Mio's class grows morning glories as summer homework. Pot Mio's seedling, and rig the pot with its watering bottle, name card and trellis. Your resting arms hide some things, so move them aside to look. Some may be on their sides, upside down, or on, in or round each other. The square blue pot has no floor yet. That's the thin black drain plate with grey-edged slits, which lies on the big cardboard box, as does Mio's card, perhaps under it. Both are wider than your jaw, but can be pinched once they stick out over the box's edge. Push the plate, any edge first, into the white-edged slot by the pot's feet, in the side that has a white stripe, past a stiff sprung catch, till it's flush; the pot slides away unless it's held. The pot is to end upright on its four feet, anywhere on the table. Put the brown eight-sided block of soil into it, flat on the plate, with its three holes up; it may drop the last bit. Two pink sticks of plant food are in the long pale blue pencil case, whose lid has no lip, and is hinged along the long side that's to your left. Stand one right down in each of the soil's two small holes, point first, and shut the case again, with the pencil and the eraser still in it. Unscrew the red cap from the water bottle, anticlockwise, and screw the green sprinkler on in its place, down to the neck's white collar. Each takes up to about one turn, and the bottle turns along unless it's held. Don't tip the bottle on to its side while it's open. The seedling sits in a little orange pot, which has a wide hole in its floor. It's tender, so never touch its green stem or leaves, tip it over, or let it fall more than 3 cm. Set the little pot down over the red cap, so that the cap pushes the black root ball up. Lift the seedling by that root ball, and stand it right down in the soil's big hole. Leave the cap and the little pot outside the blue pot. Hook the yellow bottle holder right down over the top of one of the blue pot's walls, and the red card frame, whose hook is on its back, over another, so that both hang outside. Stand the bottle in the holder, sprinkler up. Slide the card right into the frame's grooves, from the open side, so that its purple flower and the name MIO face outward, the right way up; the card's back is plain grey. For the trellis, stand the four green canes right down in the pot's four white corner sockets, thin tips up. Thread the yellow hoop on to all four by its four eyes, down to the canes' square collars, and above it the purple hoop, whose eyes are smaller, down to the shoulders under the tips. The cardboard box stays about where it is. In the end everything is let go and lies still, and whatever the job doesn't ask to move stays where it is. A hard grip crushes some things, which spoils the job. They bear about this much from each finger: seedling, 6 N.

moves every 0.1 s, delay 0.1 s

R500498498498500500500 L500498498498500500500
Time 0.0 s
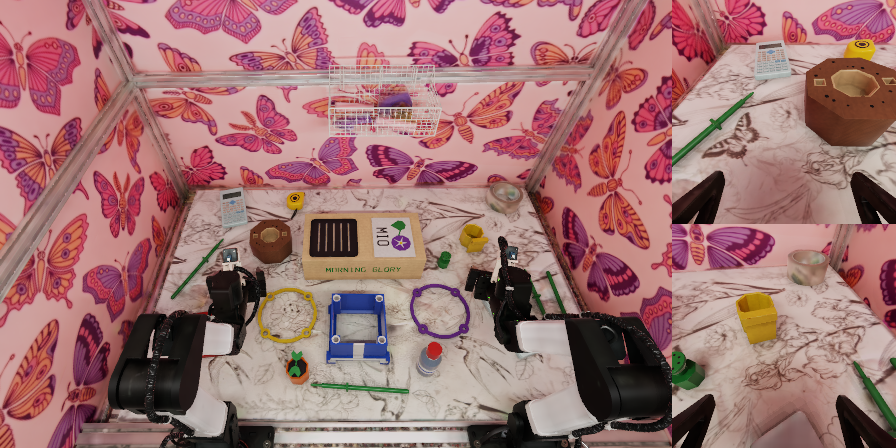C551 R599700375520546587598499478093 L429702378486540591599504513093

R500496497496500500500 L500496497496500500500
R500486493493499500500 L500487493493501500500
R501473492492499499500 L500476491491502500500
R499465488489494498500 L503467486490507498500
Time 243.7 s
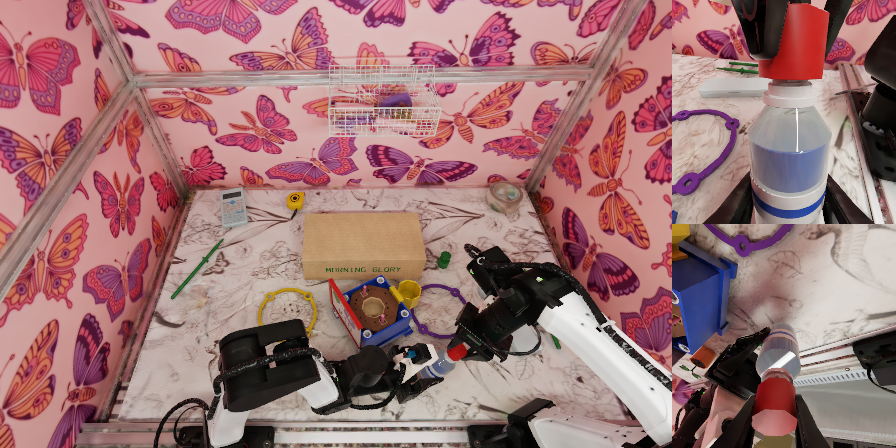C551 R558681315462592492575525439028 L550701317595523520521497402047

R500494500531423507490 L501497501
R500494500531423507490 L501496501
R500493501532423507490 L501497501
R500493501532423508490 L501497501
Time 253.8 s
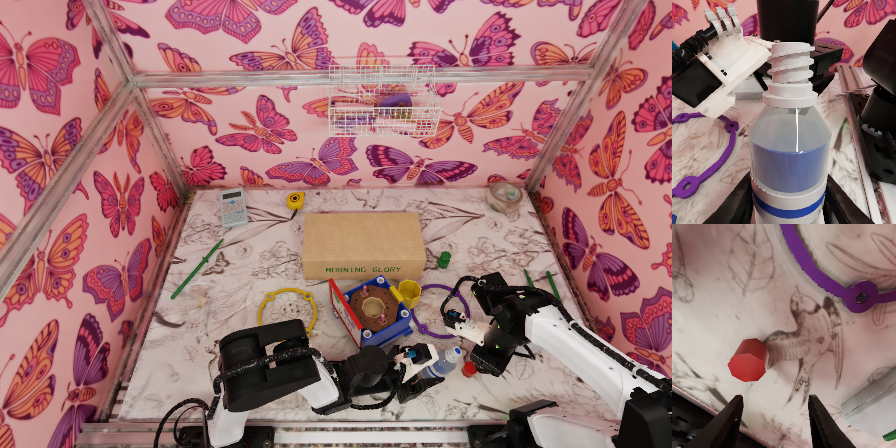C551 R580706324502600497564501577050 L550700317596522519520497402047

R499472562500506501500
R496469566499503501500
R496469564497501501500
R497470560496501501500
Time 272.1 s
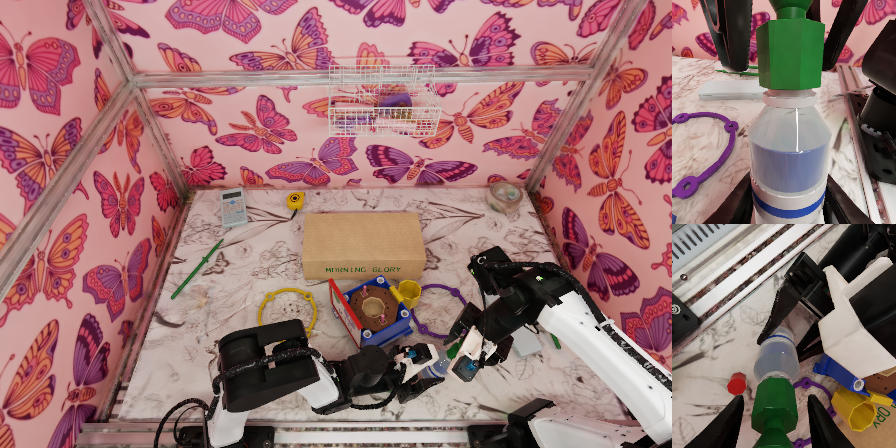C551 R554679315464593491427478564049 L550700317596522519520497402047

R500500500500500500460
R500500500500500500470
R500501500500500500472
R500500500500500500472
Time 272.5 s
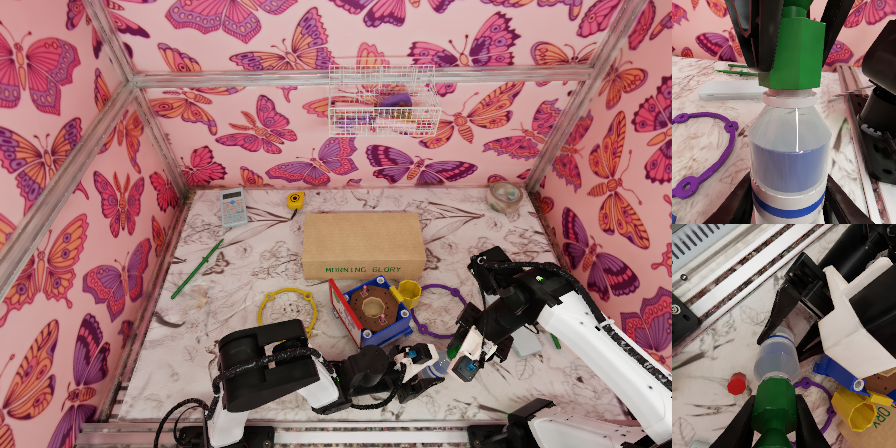C551 R554679315464593491427478564029 L550700317596522519520497402047

R500500500500500500472
R500501500497509499490
R500501500493517498490
R499501500486535497490
R499502500480549495490
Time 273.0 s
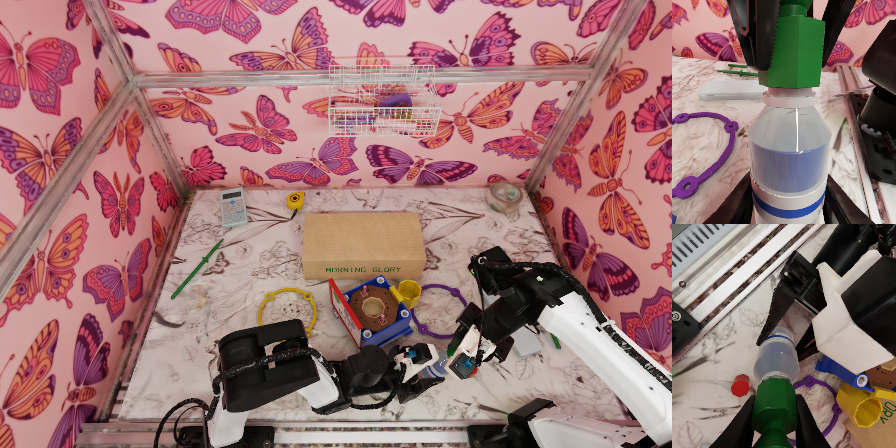C551 R554679315464593491431479569029 L550700317596522519520497402047

R499502500475560494490
R499502501473566494490
R499503501472569493490
R499503501471571493490
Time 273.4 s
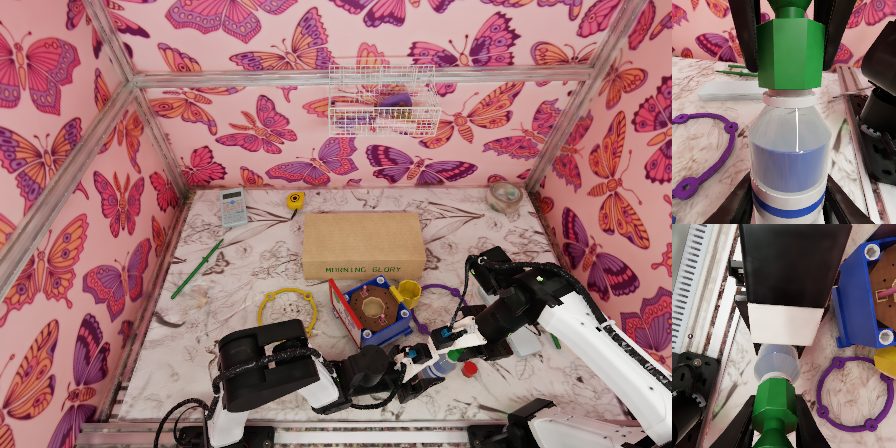C551 R554679317464593491481503598029 L551700317596521519520497402047

R499503501470572493490
R499503501470572493490
R499504501470573493490 L499502500
R499504501470573493490 L499502500
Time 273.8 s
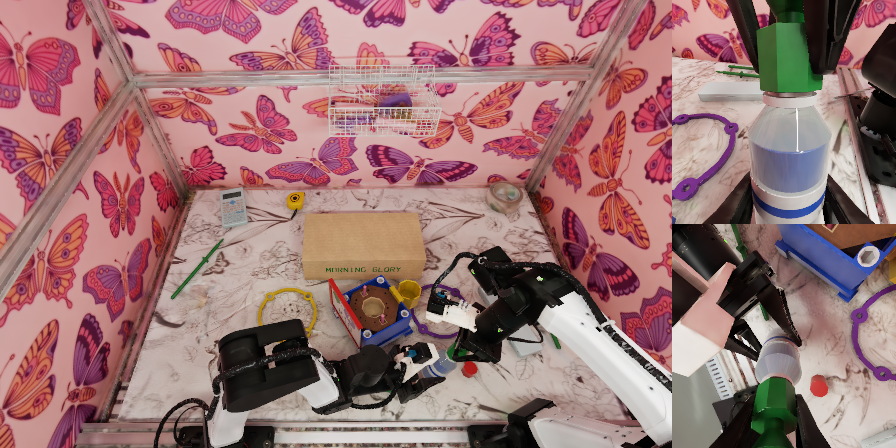C551 R555680317463592490540526588029 L551700317596521519520496402047

R499504501470572493490 L499503500
R499505500470573493490 L499503499
R499505500475562494490 L499503499
R499505500479551495490 L498503499
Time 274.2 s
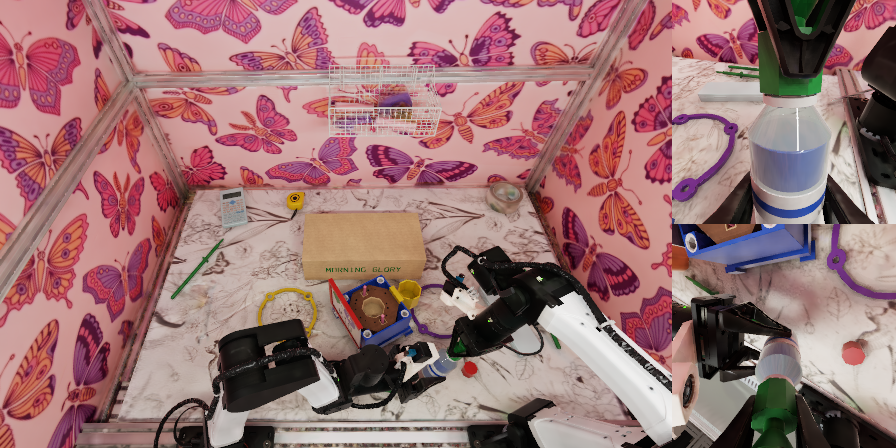C551 R557681317462592490588539526029 L551700317596521519521495402047

R499504500486534497490 L498503500
R498503500491520499490 L499502500
R498503500495511500490 L499502500
R497503501497506501490 L499503499
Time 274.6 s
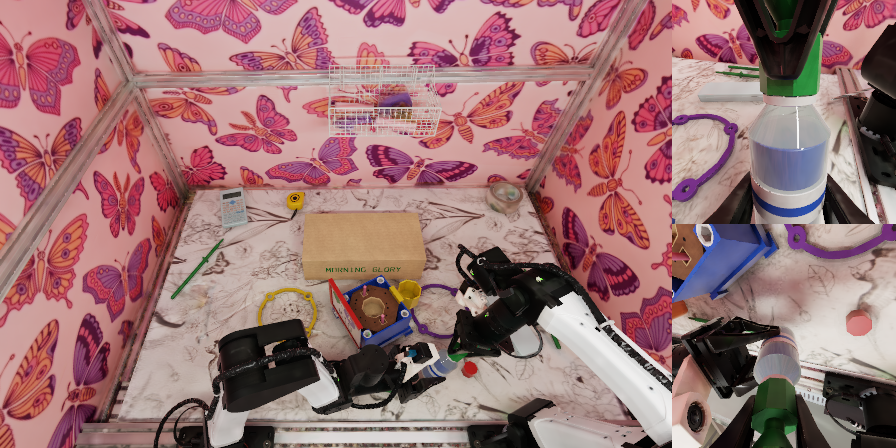C551 R558681316463592490593536491029 L551700317596521519520496402047

R497503500498504501490 L499502499
R497503500499503501490 L499502500
R497503500 L499502500
R497502501
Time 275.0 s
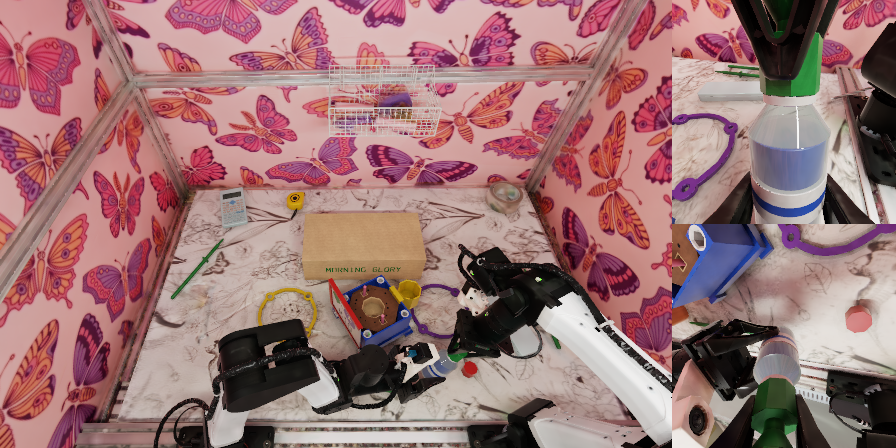C551 R558682316463592490592536486029 L551700317596521519520496402047

R498501500
hold
hold
hold
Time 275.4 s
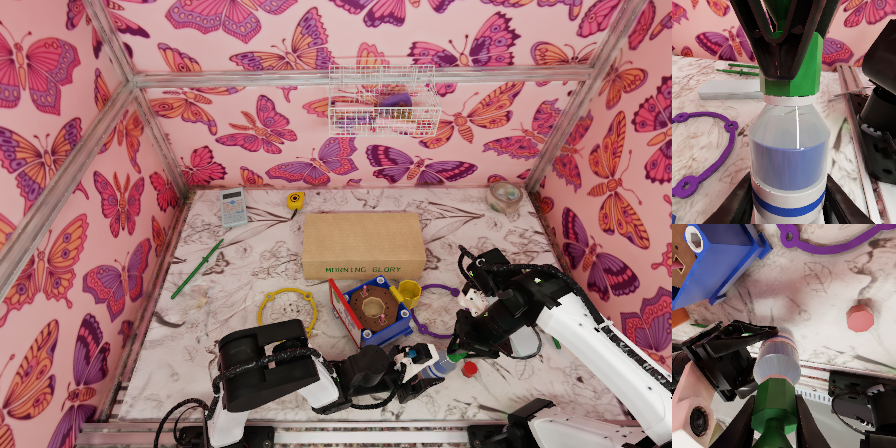C551 R558682316463592491592536485029 L550700317596522519520497402047

hold
L500499500500500499523
L500499500500500499523
L500499500499500499521
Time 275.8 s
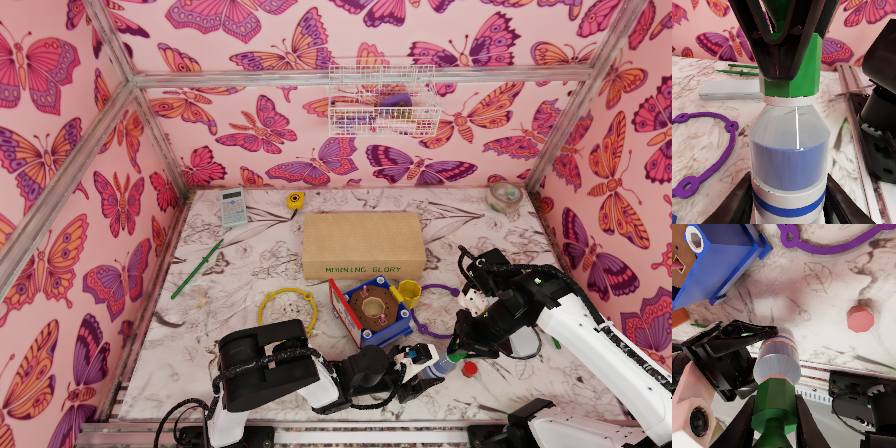C551 R558682316462592490592536485029 L551700317596521519520498402058

L499504500497499501500
R501499502 L499506499496499502500
R501499502 L499507499496499502500
R501499502 L499506500496499502500
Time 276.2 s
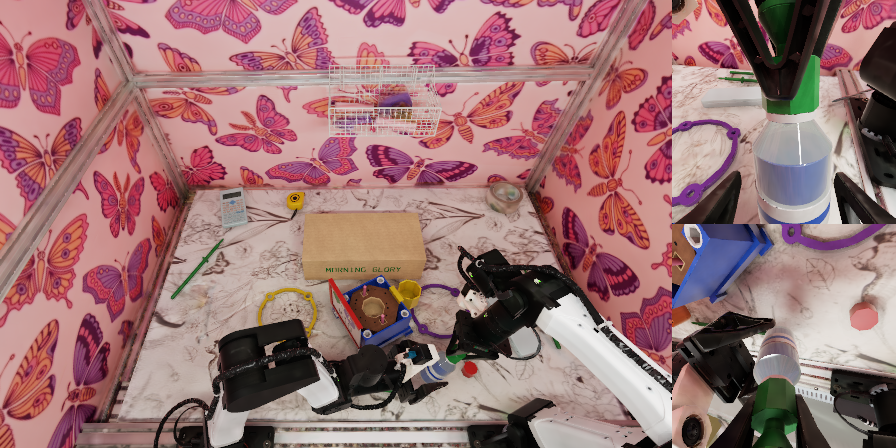C551 R558682316462592490592537485029 L551698317596519519520499402068

R501499502 L499506500497499502500
R501499502 L493504499498500502500
R501499502 L488501498
R501499502 L472497494
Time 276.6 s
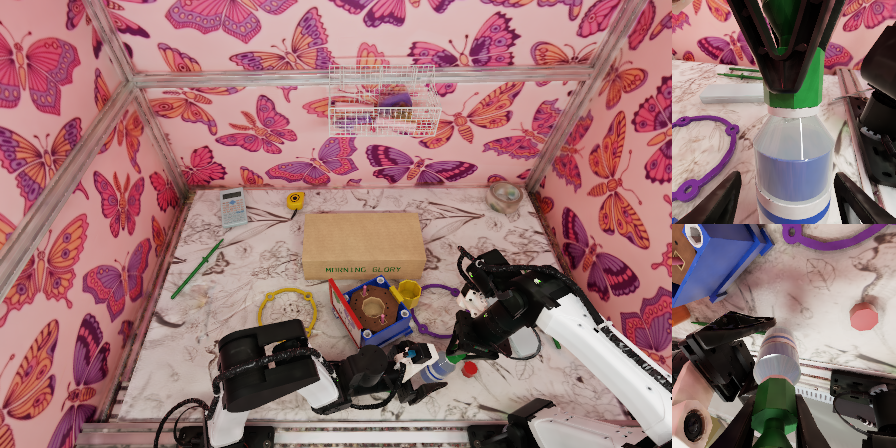C551 R558682316462592490592537485029 L550700317596521519520497402068

R501499502 L462490491
R501499502 L453490495499498506500
R501499502 L452492499498495511500
R501494503502499500490 L455492504498494516500
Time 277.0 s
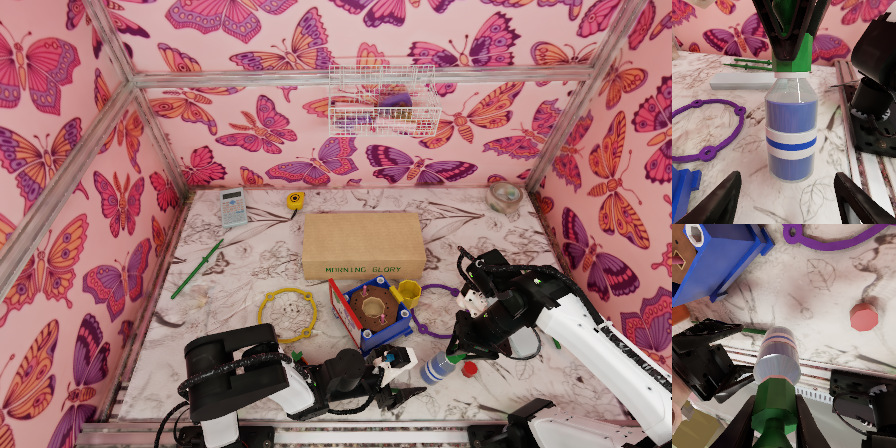C551 R558682316462592490592537486029 L537697315595524521522497403068

R501489504503498500490 L456498506498492520500
R499474510507496500490 L457502508498491523500
R498463513509494500490 L457503509498491524500
R496456529514489496490 L457496510499491523500
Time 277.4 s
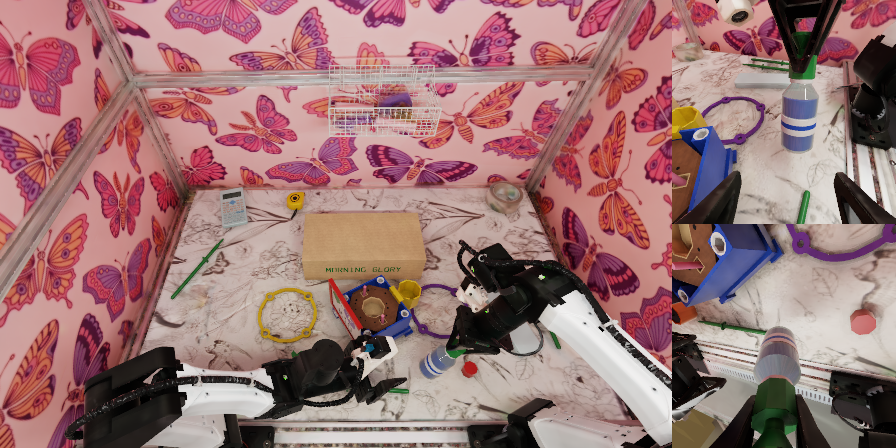C551 R557677318461592493592538490029 L525687316591531527529498404068

R494456542518485492490 L457488512500490522500
R492470547516483488490 L453485511499490520500
R492484546514482487490 L449486511498490520500
R495495531509486490490 L446490511496491518500
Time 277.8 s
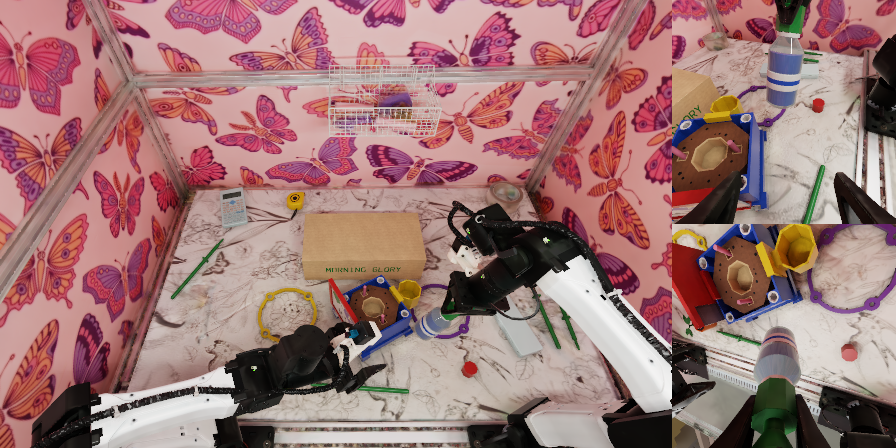C551 R553663332466594504594534509029 L513676320584541536538503408068

R497499519506490493490 L446492509494492516500
R498499515506491493490 L447496507492493513500
R497498519506491492490 L449498504490495510500
R495502535508488486490 L450501502489497508500
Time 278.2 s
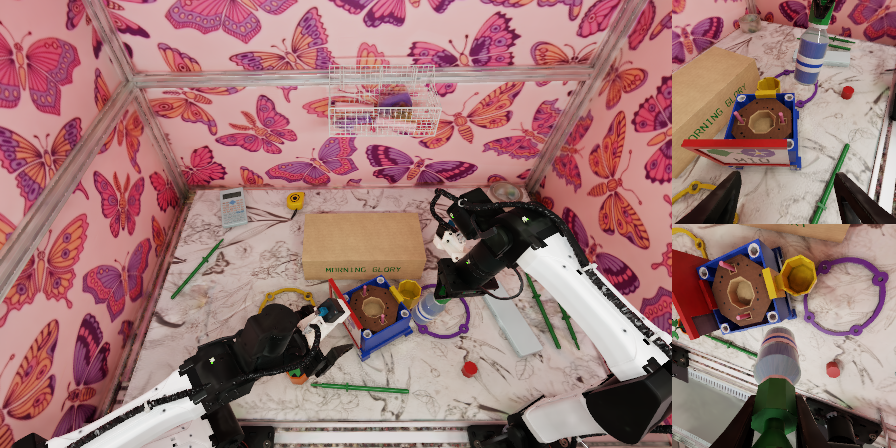C551 R551662340473596505594526521029 L495669326574549547551504414068

R494507548510485481490 L452502500489498506500
R492514551509483480490 L455501499489499504500
R492519549508482481490 L458501498490500503500
R495517534505486486490 L460499499491500503500
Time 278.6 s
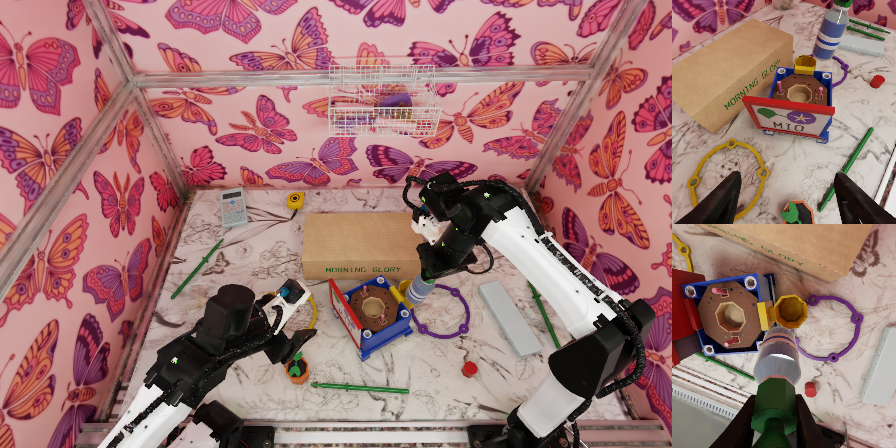C551 R547665354486599507592510537029 L476668331564556552563500423068

R496513522503489490490 L461498500491500502500
R499505510502494494490 L475497502496502503500
R500500505502496497490 L488497504501504504500
R501498502502498498490 L503497498503508503500
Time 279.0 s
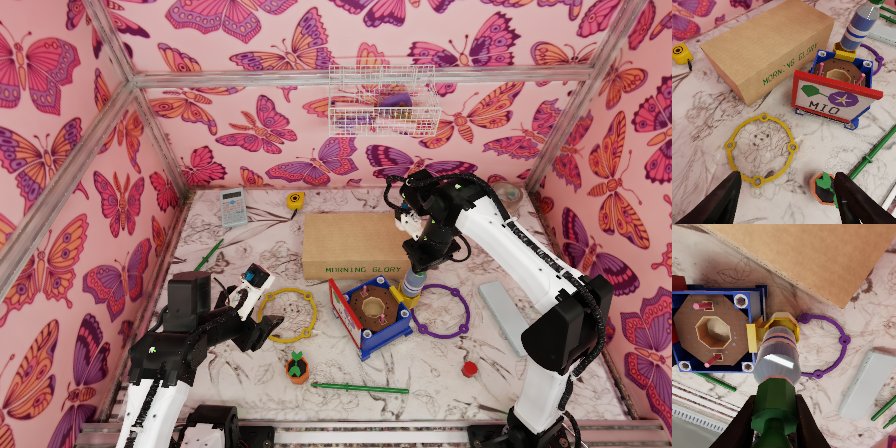C551 R544669360493600506588503547029 L461668336555562556572498431068

R502498501 L505495498502506502500
R503498501 L505496498501505500500
R503498501 L504496498501504500500
R502499501 L504496498500504500500
